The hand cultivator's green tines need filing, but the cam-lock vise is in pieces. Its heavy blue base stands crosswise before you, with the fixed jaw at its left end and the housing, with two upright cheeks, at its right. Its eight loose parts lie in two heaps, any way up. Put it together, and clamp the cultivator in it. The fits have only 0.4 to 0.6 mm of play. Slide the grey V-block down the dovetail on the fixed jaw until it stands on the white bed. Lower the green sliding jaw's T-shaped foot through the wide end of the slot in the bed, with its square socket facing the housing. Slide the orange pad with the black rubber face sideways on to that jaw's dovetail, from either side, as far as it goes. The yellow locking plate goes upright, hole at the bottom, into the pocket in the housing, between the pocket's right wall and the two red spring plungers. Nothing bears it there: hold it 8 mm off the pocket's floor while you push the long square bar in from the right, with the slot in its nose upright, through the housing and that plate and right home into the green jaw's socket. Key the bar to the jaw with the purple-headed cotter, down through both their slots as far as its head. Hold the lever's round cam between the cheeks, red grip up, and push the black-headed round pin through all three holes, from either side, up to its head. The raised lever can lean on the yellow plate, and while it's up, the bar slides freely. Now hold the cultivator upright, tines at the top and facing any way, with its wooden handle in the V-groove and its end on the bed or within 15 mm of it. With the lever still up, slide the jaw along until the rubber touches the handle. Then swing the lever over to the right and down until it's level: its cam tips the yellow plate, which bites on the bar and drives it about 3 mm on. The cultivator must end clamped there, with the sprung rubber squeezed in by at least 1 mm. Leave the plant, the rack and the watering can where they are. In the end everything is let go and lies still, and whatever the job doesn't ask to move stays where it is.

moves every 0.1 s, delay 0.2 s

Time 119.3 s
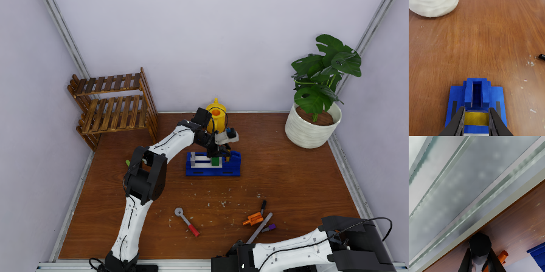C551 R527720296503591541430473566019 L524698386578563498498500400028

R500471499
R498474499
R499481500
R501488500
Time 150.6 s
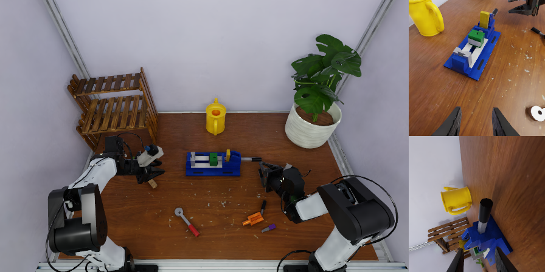C551 R553704372465535587505593464036 L457690364577555532539500408037

R504525456471494493500
R504522456471494494500
R504517456471494494500
R504514454470494494500
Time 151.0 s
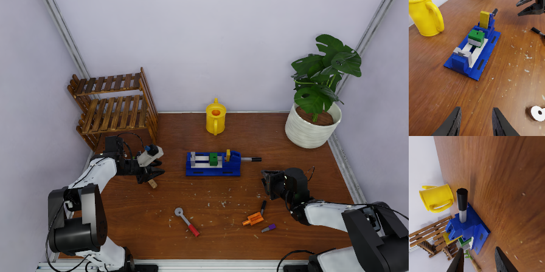C551 R555706363465555576511583446036 L457690364577555532539500408037

R505514449469494493500
R506514446468494493500
R506514443467494493500
R506512441466494493500
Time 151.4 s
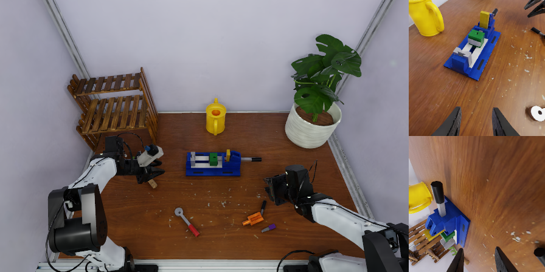C551 R556707353465572560518568429036 L457690364577555532539500408037

R506510440467494493500
R507507440467494493500
R507505441469495494500
R505504445471495495500
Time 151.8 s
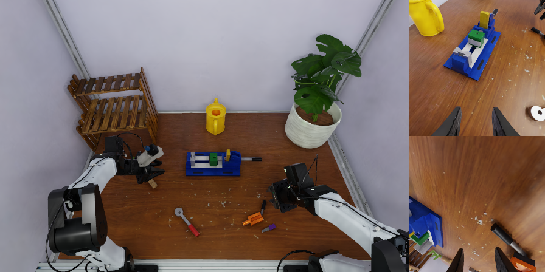C551 R558709341469588537526545414036 L457690364577555532539500408037

R504504449474495496500
R503503455477496496500
R502501461480496497500
R501499467483497498500
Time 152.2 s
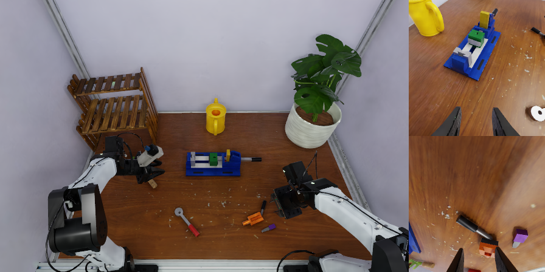C551 R560710330473595516530524408036 L457690364577555532539500408037

R501498471485498498500
R501498472486498498500
R500498476489498499500
R500498476489498499500
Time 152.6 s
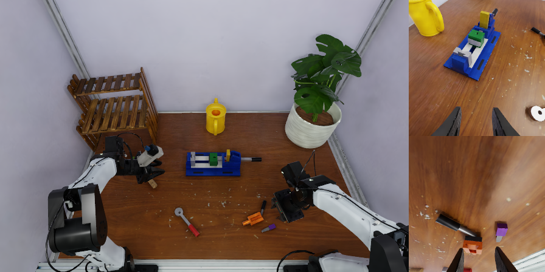C551 R561710325476597505533513406036 L457690364577555532539500408037

R500497476489498499500
R500497477489498499500
R500497480490499500500
R500497482492499500500
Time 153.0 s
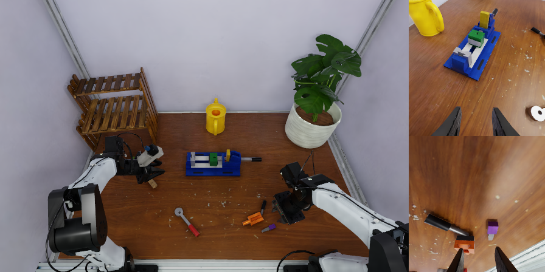C551 R561710322477597499534507406036 L457690364577555532539500408037

R499497484493499500500
R499496485493500500500
R499496485494500500500
R499496485494500500500
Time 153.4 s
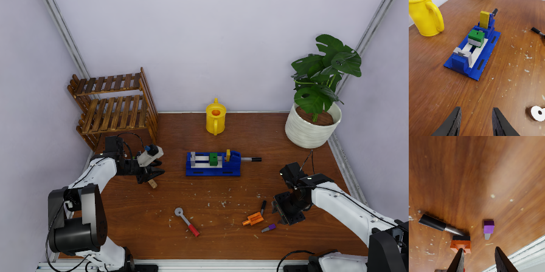C551 R561710321477597497535505406036 L457690364577555532539500408037

R500497487494500500500
R500497490496501500500
R500498494
R500499497
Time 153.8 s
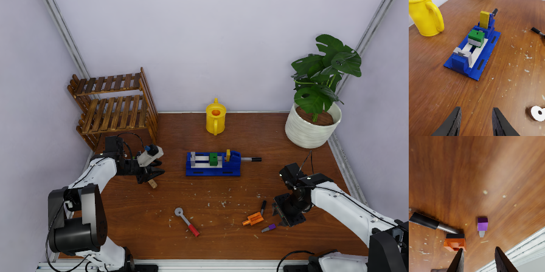C551 R561710319478597493536501407036 L457690364577555532539500408037

hold
hold
hold
hold
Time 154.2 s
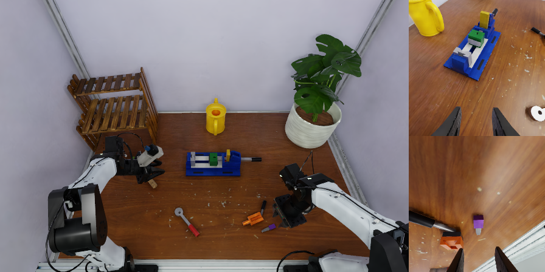C551 R561709317477597492535500406036 L457690364577555532539500408037

R500505500
R499510500500499500500
R498517499
R498522499500498500500
R498523499
R498517502
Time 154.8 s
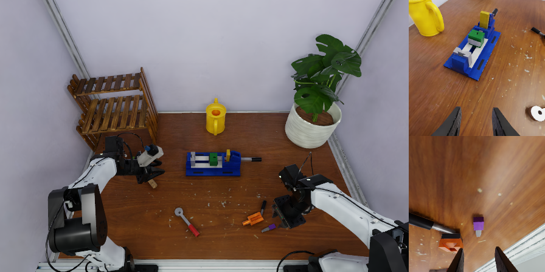C551 R560712317478597491536500407036 L457690364577555532539500408037

R498514503
R498513502
R498515500
R499515499
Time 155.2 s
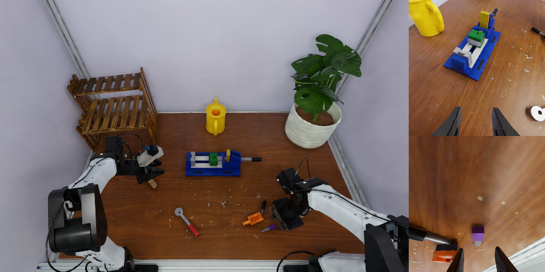C551 R560716317477597492536500407036 L457690364577555532539500408037

R499512500
R499511501
R499512500
R500511499
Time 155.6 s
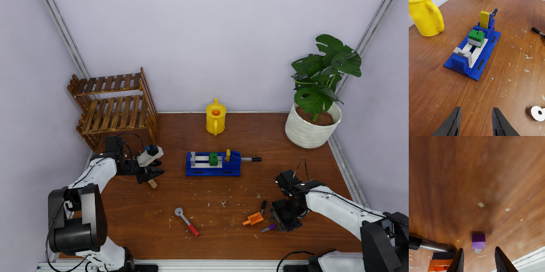C551 R560718317477597492537500407036 L457690364577555532539500408037

R500509498
R500506499
R500506499
R501506498
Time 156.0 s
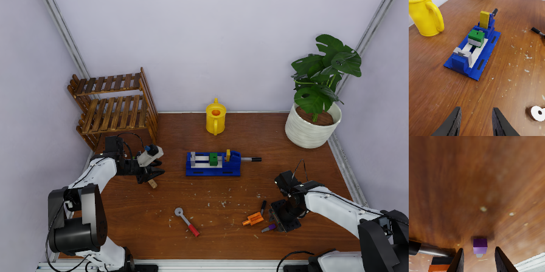C551 R559719317477597492536501407036 L457690364577555532539500408037

R501506498
R501505498
R500503500
hold
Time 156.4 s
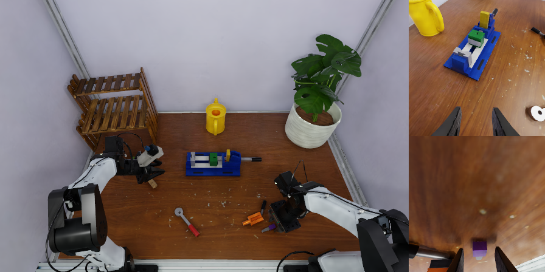C551 R559720317477597492536500407036 L457690364577555532539500408037

hold
hold
hold
hold
